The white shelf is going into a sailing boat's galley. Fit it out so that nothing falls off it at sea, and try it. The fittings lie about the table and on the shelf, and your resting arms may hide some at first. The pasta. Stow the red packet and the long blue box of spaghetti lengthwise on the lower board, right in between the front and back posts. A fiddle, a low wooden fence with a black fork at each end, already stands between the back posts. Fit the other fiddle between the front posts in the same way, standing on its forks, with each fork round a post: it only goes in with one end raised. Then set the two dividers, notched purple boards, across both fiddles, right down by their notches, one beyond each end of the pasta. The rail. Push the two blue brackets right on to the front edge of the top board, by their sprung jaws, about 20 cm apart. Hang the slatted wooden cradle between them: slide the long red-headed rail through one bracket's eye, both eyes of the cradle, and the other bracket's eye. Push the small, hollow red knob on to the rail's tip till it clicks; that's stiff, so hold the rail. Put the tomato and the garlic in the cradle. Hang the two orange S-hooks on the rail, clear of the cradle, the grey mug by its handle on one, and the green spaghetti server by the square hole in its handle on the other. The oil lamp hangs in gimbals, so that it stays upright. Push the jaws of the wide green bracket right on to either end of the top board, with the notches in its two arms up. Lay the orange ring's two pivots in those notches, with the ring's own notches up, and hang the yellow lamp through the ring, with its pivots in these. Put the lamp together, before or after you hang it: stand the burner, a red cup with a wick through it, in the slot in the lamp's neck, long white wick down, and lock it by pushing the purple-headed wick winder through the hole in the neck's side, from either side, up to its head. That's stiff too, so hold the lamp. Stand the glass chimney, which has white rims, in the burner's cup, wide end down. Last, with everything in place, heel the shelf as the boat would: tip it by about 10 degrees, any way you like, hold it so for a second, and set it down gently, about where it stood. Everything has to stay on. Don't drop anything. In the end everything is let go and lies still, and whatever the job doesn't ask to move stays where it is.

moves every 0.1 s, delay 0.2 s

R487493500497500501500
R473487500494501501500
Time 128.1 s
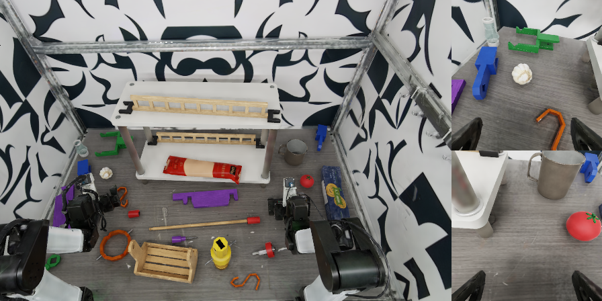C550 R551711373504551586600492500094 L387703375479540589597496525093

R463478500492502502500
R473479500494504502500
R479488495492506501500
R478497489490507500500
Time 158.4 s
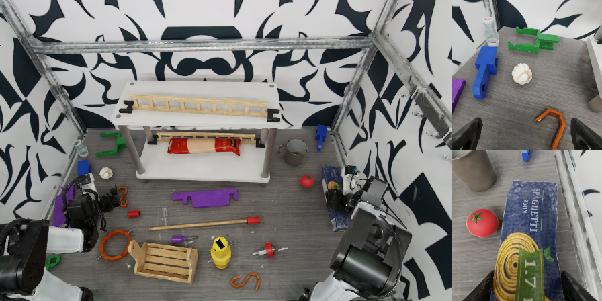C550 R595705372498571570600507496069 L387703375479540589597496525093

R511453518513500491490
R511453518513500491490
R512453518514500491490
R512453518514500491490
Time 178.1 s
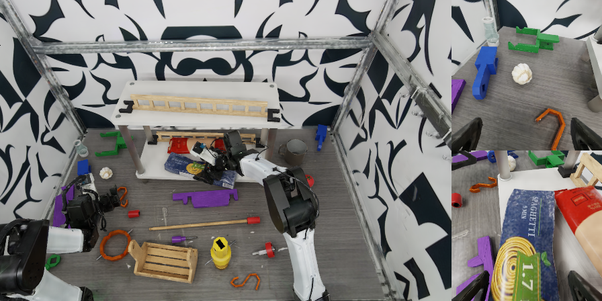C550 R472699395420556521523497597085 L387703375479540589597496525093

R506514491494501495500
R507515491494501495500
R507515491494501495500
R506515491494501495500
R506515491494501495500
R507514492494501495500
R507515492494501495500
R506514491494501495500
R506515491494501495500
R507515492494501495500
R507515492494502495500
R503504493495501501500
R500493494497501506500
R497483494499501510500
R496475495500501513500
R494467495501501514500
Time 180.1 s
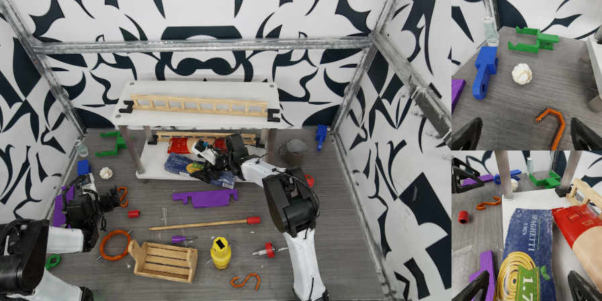C550 R468694396410539522524499597085 L387703375479540589597496525093

R497462496503501508500
R499470480501501504500
R500475464
R501477453
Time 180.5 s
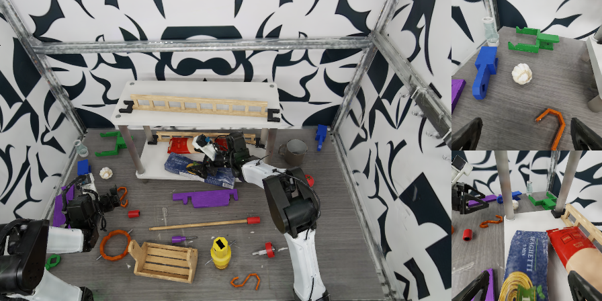C550 R466687396407528523524498597085 L387703375479540589597496525093

R498476464
R498477467502504501508
R501482466501506500508
R503486458499506499500
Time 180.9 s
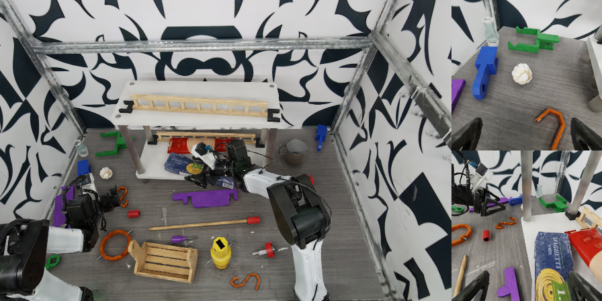C550 R466683384406526521521499598089 L387703375479540589597496525093

R504486471497512497495
R508487488495519495495
R513493500493526493500
R516500503490529491500
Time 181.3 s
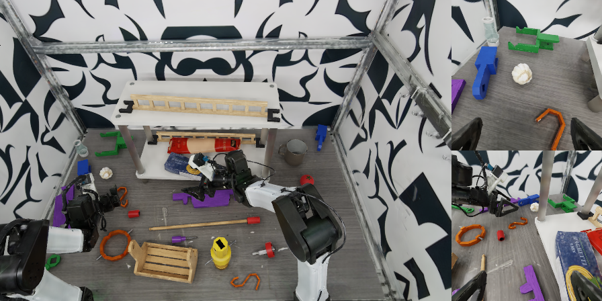C550 R465682373407528524525501597088 L387703375479540589597496525093

R516506500487530490500
R516509499486531490500
R517511498486531490500
R518512498486532490500
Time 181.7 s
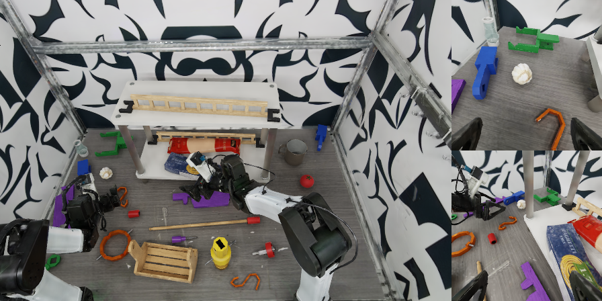C550 R466681373416536541545505589088 L387703375479540589597496525093

R520512498487533490500
R521511497487533490500
R521510498488533490500
R521506500489533491500
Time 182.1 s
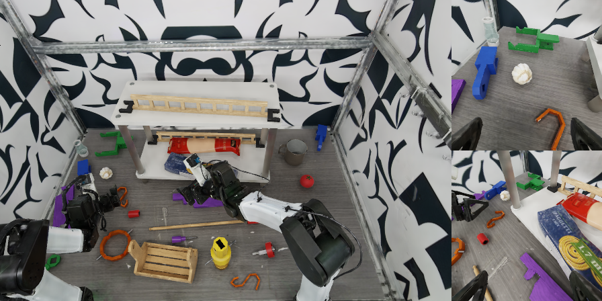C550 R466686371431548554566511575088 L387703375479540589597496525093

R520502503491533492504
R520504503491533491500
R520511503490533490500
R522519503489533488500
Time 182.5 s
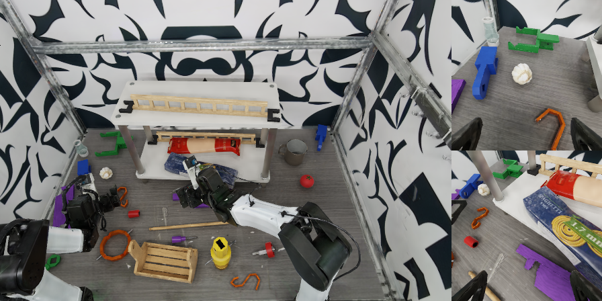C550 R467687370447557563582514555092 L387703375479540589597496525093

R524524504489533487500
R526524505489532487500
R527522507490530487500
R527519506492527487500
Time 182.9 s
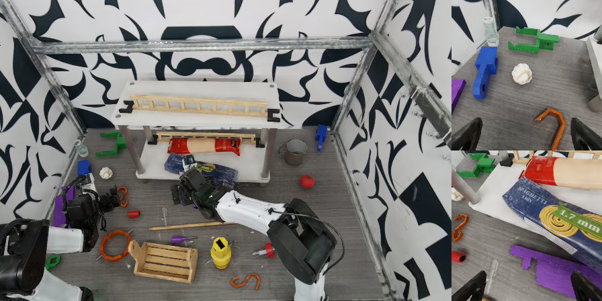C550 R466693373468567567594514531092 L387703375479540589597496525093

R527515503494522487500
R526512501496518488500
R525508499497514489500
R523505500498513489500
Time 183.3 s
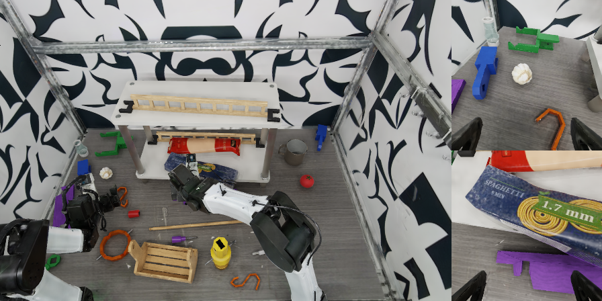C550 R468699376484574565599511512092 L387703375479540589597496525093

R521504501499512490500
R521504503499511490500
R522504502499511489500
R522501500500509490500
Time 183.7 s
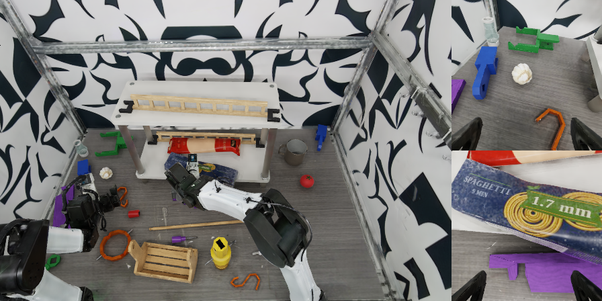C550 R469701377490577563599509505092 L387703375479540589597496525093

R521498498501507490500
R521497497501506491500
R520496497502505491500
R519495498502505491500
